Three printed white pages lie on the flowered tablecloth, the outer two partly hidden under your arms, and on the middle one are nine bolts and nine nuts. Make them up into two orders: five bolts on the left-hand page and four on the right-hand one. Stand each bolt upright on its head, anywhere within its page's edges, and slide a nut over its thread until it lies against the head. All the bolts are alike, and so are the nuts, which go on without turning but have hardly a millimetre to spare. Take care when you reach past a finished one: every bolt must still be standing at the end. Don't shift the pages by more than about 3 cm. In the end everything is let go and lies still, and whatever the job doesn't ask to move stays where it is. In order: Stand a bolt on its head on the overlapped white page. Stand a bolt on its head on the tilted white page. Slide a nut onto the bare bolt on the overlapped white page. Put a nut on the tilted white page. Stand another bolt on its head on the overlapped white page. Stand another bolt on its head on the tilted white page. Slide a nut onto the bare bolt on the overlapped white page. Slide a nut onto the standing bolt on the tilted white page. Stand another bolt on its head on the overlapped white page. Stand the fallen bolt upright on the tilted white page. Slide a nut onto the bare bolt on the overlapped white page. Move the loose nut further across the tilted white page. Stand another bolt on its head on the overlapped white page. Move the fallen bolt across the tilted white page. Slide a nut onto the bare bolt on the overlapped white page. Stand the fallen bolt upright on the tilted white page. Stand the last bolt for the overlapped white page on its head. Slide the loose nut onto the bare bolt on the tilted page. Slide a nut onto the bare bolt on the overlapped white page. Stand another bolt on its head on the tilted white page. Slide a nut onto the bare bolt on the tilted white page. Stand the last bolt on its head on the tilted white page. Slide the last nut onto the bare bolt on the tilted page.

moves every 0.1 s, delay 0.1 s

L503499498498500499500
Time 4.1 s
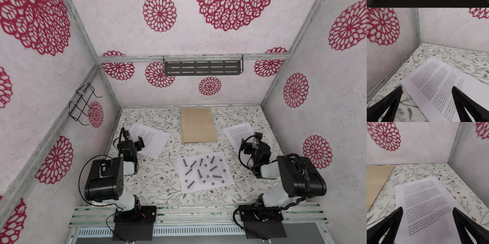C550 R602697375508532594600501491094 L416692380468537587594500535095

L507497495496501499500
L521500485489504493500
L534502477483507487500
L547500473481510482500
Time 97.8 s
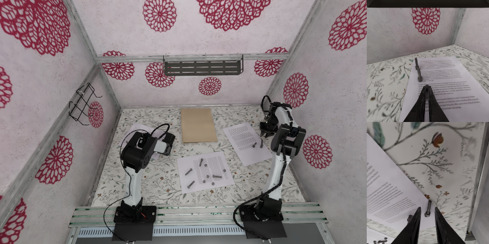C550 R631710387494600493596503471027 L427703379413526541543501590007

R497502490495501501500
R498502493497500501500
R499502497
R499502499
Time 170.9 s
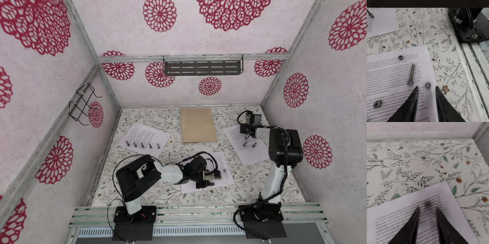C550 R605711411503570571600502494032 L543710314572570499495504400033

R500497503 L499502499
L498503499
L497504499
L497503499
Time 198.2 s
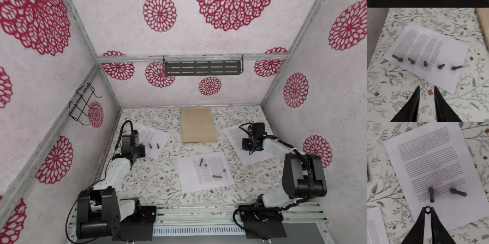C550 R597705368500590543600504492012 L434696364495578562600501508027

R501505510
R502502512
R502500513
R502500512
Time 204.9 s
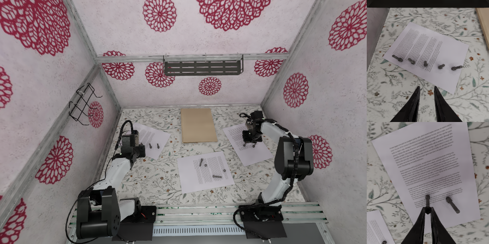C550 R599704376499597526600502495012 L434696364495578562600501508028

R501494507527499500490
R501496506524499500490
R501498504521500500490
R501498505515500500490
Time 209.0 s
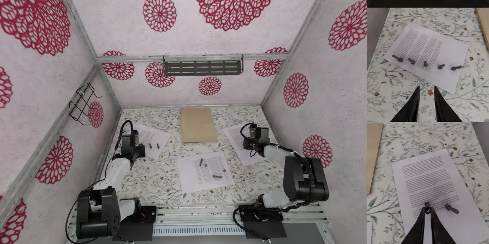C550 R599703376500575566600503497012 L434696364495578562600501508028

R499506499
R500506498
R500506498
R499507497
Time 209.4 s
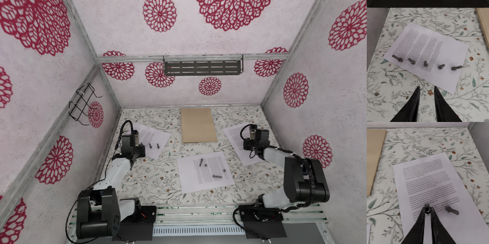C550 R600703376500572569600502497012 L434696364495578562600501508028

R500507497
R499506498
R500506498
R500505498
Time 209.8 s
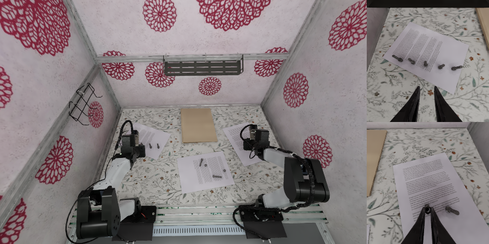C550 R599703376500571570600502497012 L434696364495578562600501508028

R500506497
R500505498
R500505498
R500505497
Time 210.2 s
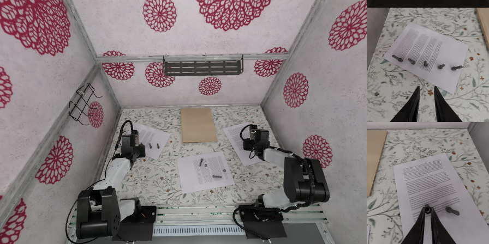C550 R599703376500571570600503498012 L434696364495578562600501508028

R500505497
R500505496
R500505496
R500505496
R500505496
R500505496
R500505496
R500504497
R500504497
R500504497
R500504497
R500502498499501500490
R500500500
R500498501501500500490
R500496503
R500494504503500500490
R500492506503500500490
R500490507504500500490
R500488508505500500490
R500486510506500500490
R500484511507500500490
R500482513508500499490
R500479514509500499490
R501477516510500499490
R500474518511500499490
R499476518505499500490
R497479518498498500490
R495477520491496501490
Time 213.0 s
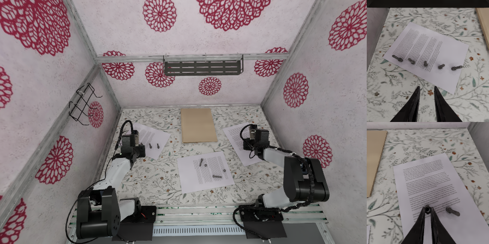C550 R599703377500572569600503497012 L434696364495578562600501508028

R493476521487495500490
R491475520485494500490
R490477517485493500490
R489480512484493500490
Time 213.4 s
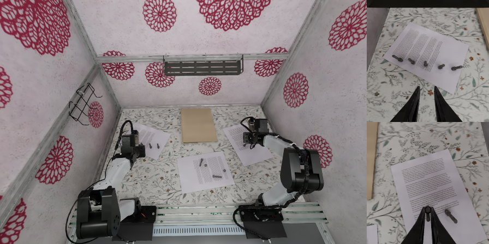C550 R599701382498584554600503498012 L434696364495578562600501508028

R487482510485493501490
R489483509490497505490
R493484510495502509490
R497490504498503506490
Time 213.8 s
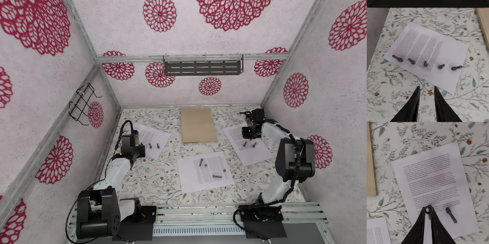C550 R597700383495593536600505500012 L434696364495578562600501508028

R500494504500503502490
R504494504502502499490
R506494506503502497490
R506491509504501497490
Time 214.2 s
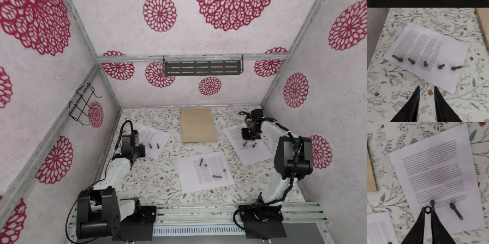C550 R596702380493596529600508497012 L434696364495578562600501508028

R505490510505501498490
R504489512506501499490
R503487514507501499490
R503487515508501499490
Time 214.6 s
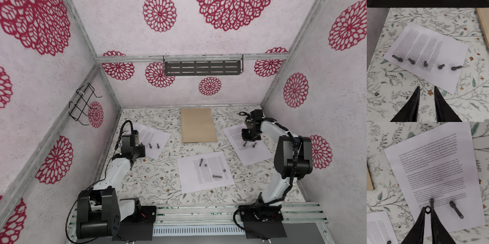C550 R597703379493596526600508496012 L434696364495578562600501508028

R503487515508500499490
R503487515508500499490
R502487513507500499490
R501488511506500499490
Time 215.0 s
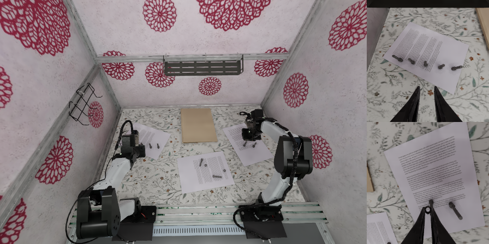C550 R597703380494596528600508496012 L434695364495578562600501508028

R501489509505500499490
R500491506504500499490
R499493503
R499494501
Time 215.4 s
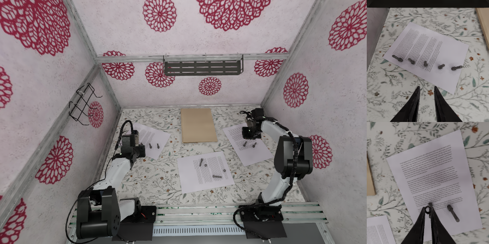C550 R598701382495595531600507496012 L434696364495578562600501508028

R499496500
R499498500
hold
hold
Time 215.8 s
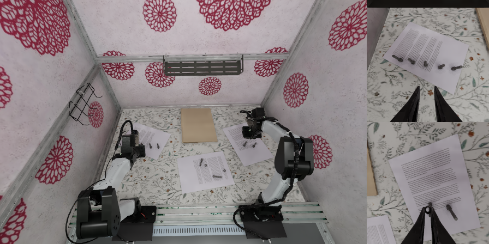C550 R598700383495594533600506496012 L434695364495578562600501508028

hold
R501504495497500499490
R503507490495501498490
R503509487494501498490
R503511484493501498490
R502511484493500499490
R501512484493500500490
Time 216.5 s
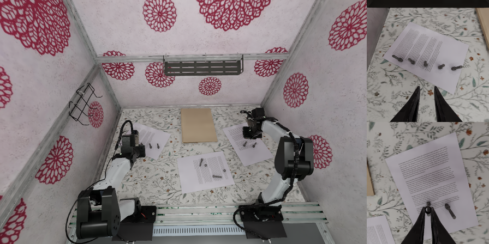C550 R599700382497595532600504495012 L434695364495578562600501508028

R500512485493500500490
R499511485494500500490
R499511486494500500490
R500511487494500500490
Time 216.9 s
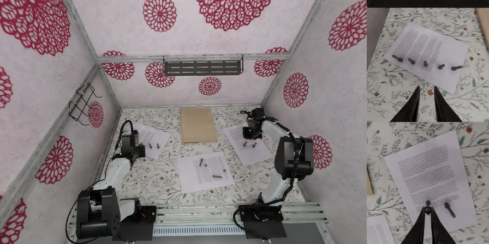C550 R599700381498595531600504495012 L434695364495578562600501508028

R500511487494500500490
R499510487494500500490
R499510488495500500490
R500507492496500500490
R500504496
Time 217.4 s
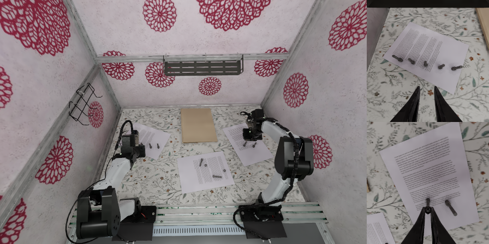C550 R599702379498596527600504495012 L434695364495578562600501508028

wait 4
R500502498
R500503495498500501490
R500504494
R499503493497500501490
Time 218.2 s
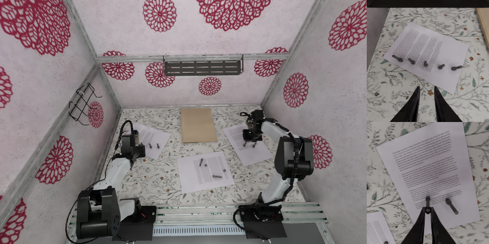C550 R599703377498597525600504495012 L434695364495578562600501508028

R498503494
R498503495
R499502497
R499502498
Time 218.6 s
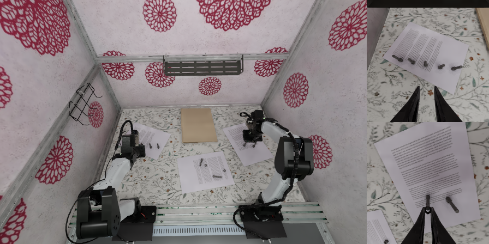C550 R599703376498597524600504495012 L434695364495578562600501508028

R499502498
R498502498
R498502498
R499502498
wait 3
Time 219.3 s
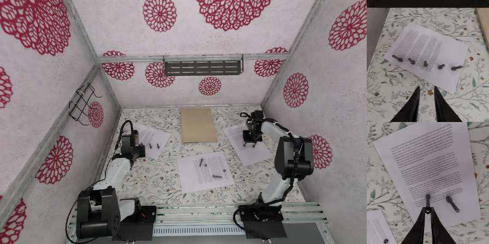C550 R599703376498597523600504494012 L434695364495578562600501508028

hold
R500498504509500499490
R500496508519500498490
R500494509527500498490
R501493512531500498490
R502492514533500498490
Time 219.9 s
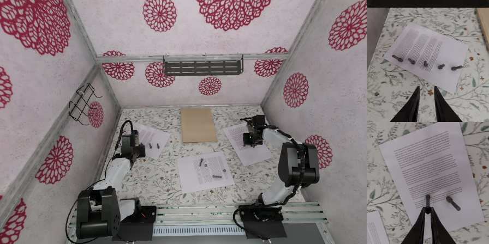C550 R599704374498593537600504495012 L434695364495578562600501508028

R502492516535500497490
R501495515532500498490
R501499512528501498490
R501502510518501499490
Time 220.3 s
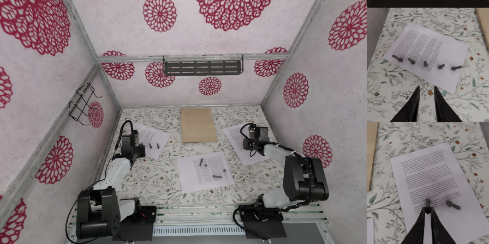C550 R599704374500578563600503496012 L434695364495578562600501508028

R501505506510501499490
R501508506505501500490
R501512507503501500490
R502514507
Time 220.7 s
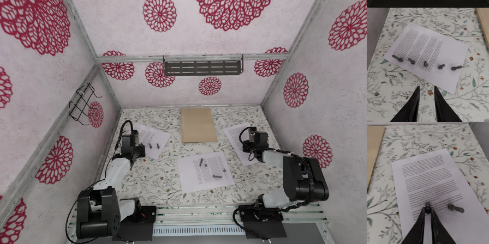C550 R599707375500571570600503497012 L434695364495578562600501508028

R502514507
R501511507503501500490
R501505510505500500490
R502498512506501499490
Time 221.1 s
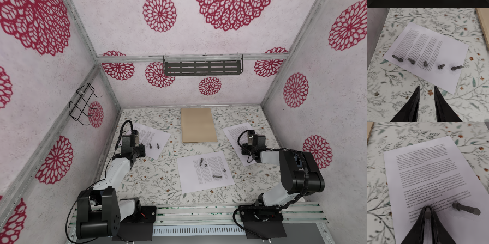C550 R599714374500574567600503496012 L434695364495578562600501508028

R502498509505501499490
R501498507504500500516
R501498507503501500516
R501498507503501500514
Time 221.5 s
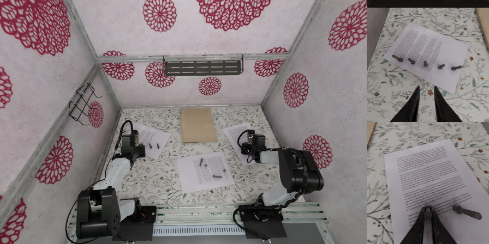C550 R599714374500573569600503496020 L434695364495578562600501508028

R501496508504500499500
R502494508504500499500
R501493507504500499500
R501495505503500500500
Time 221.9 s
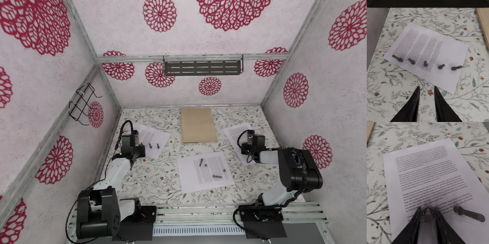C550 R599714375500572569600503496027 L434695364495578562600501508028

R501496504
R500495496500500500500
R499494489
R497486468495500500500
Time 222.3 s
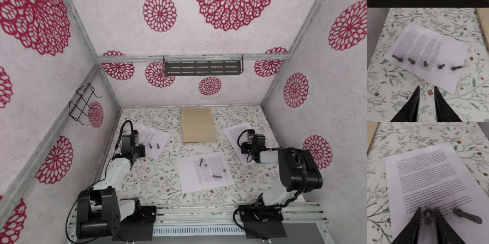C550 R599713376500571571600503496027 L434695364495578562600501508028

R496479449492500500500
R477476440490478499500
R459481438489456498500
R447494439489445497500
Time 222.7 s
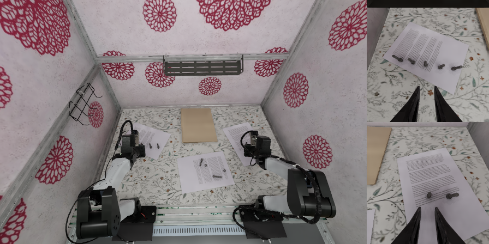C550 R597702366496570572600501504027 L434695364495578562600501508028

R443501439491442498500
R441503441495443500500
R440502441499444501500
R439502442503445504500
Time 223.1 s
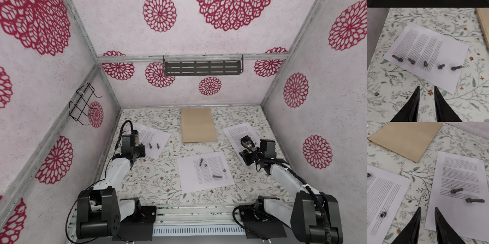C550 R582699354465573559585497553027 L434695364495578562600501508028

R438501443507445506500
R437504443510446509500
R438507442512447511500
R445514449513452513500
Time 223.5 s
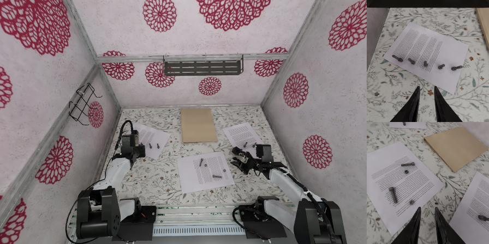C550 R564700342438568539547493588027 L434695364495578562600501508028

R452518460516457514500
R469520470508472512500
R483518477502483509500
R491504487501492506500
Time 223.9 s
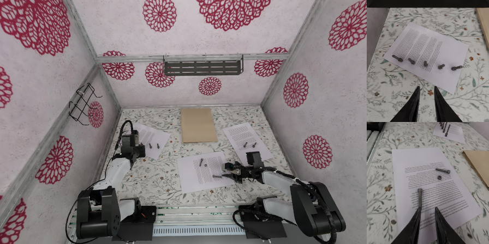C550 R552709331422560517514489598027 L434695364495578562600501508028

R493499491500494505500
R495497490499496505500
R495498488497496505500
R496499486495496504500
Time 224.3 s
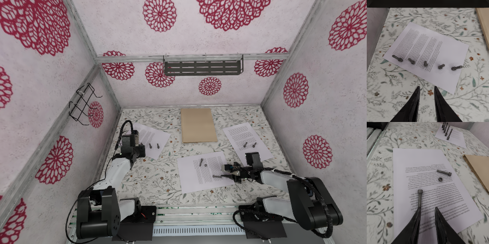C550 R551709331420558518511485598027 L434695364495578562600501508028

R496500486495497504500
R497501487494497503500
R498501489495498502500
R499500493497499501500
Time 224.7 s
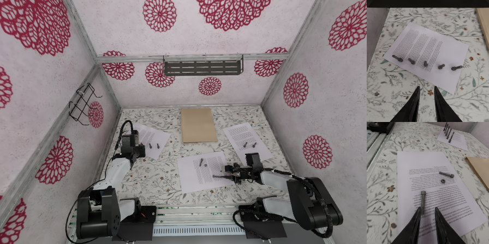C550 R550709329418556515509487599027 L434695364495578562600501508028

R500500497
hold
hold
hold
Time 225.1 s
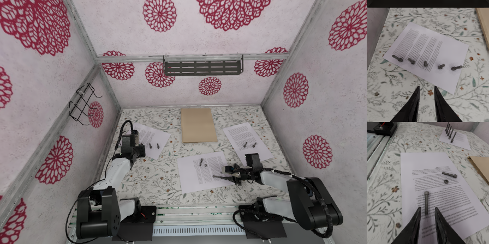C550 R549709328418556512508490599027 L434695364495578562600501508028

hold
hold
hold
hold
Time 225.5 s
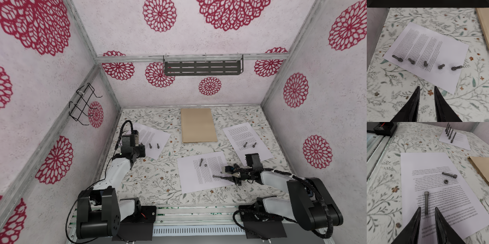C550 R549709328418556512508490599027 L434695364495578562600501508028

R499505501497500499500
R499510501494500499500
R499515501491500499500
R499514504491500499500
R499508508494500499500
R498504509
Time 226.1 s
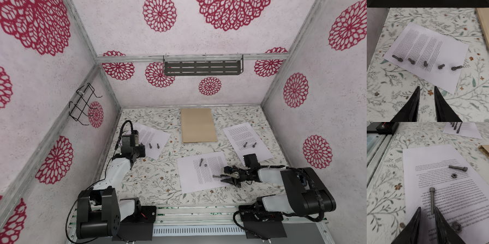C550 R550715325419558505508501600027 L434695364495578562600501508028

R498501508
R499501505
R500501505
R500500505
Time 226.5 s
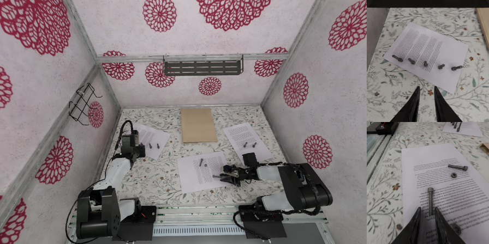C550 R549715326419558504507503600027 L434695364495578562600501508028

R500500505
R500500505
R500500505
R500501504
R500501502
hold
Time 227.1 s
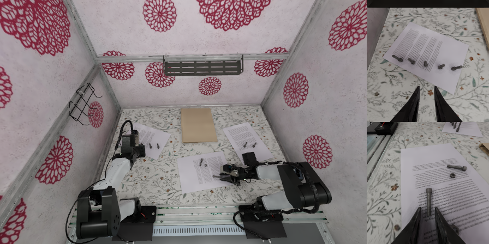C550 R549715327419558504507503600027 L434695364495578562600501508028

hold
hold
hold
hold
